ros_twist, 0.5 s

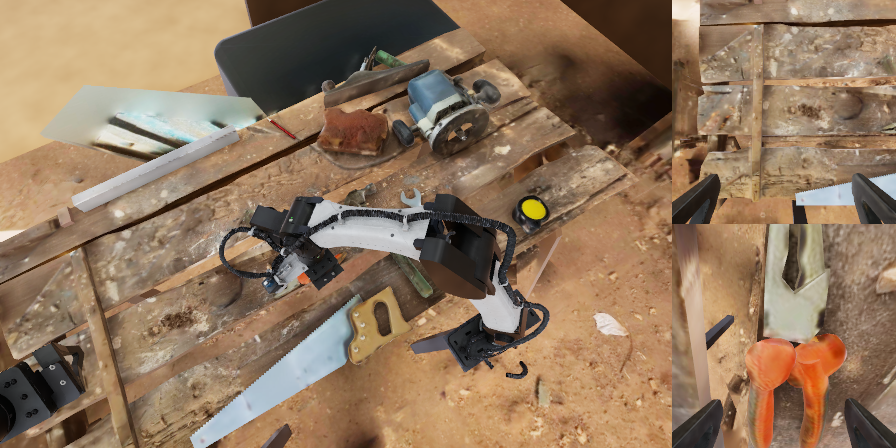R 314 -41 31, -1 -1 -100, 99 17 -1, 86. L 281 351 319, 50 -1 -86, -1 -100 0, 94. Camera 103 23 784, 33 -19 -92, -50 -87 0

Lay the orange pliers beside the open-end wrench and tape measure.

right_twist: {linear: {x: 0.001, y: 0.000, z: -0.005}, angular: {x: 0.00, y: 0.00, z: 0.00}}
right_gripper: {position: 0.086}
left_twist: {linear: {x: 0.000, y: 0.000, z: 0.000}, angular: {x: 0.00, y: 0.00, z: 0.00}}
left_gripper: {position: 0.094}
